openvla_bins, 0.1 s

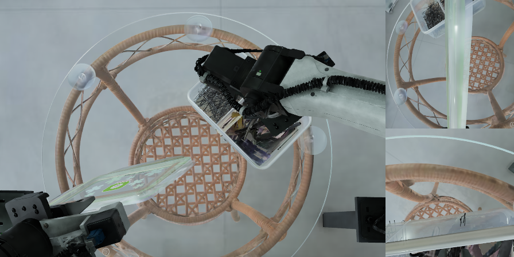R 147 -44 827, 23 2 97, 59 80 -15, 12. L -136 102 596, 47 -30 83, 33 93 15, 11. Camera 854, -1 -20 -98

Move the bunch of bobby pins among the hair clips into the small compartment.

128 128 128 128 128 128 0 128 128 128 128 128 128 0
